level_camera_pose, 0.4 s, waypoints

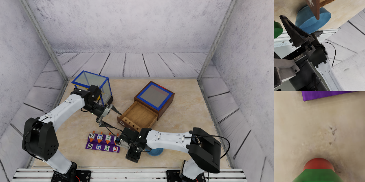R -26 833 262, -24 97 7, 30 0 96, 77. L -116 682 378, 81 53 -25, 53 -49 70, 79. Camera 879, 0 76 65, 100 0 0
R494708315476597507530500596077 L471671344581553475553451570079

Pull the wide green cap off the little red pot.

R494708315476597507530500596036 L470670342581552472553456572080
